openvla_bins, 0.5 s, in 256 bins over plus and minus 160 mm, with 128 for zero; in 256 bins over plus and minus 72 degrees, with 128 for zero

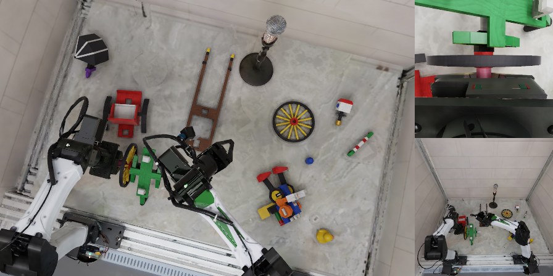R 52 25 967, 55 -51 66, -53 41 75, 44. L -269 77 1047, 27 19 94, -22 97 -13, 20. Camera 1139, 0 -13 -99

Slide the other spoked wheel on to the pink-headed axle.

199 97 161 81 142 103 126 128 128 129 128 128 128 18
